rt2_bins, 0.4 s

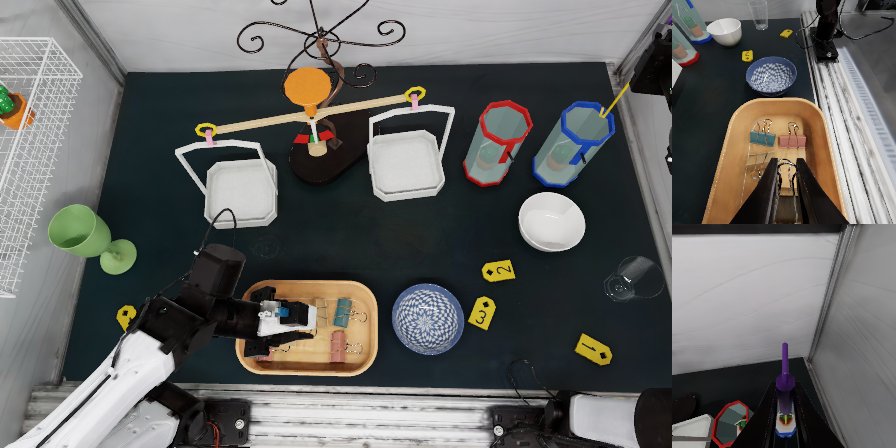R 473 -386 396, 95 -15 -26, -16 -99 -1, 14. L 144 102 119, -1 -79 -61, -100 3 -1, 17. Camera 9 0 876, 39 7 -92, 2 -100 -7

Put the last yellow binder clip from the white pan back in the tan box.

0 128 128 128 128 128 128 255 126 126 119 132 131 105 228
